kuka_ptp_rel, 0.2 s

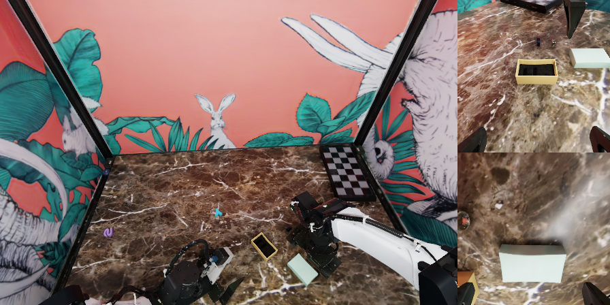R joints 25 88 56 -59 0 79, 220 -199 64, -3 0 -100, -81 -59 2, 96. L joints -51 81 11 46 3 2, 206 33 75, 53 -75 -40, -82 -57 0, 94. Camera -43 24 804, 70 0 -72, -4 -100 -3

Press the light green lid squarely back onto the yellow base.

R: PTP_REL {A1 -0.06, A2 -0.22, A3 -0.11, A4 -0.12, A5 -0.05, A6 -0.03}
R: GRIP(96.1)
L: PTP_REL {A1 0.17, A2 0.17, A3 -0.02, A4 0.23, A5 0.14, A6 0.04}
L: GRIP(94.2)
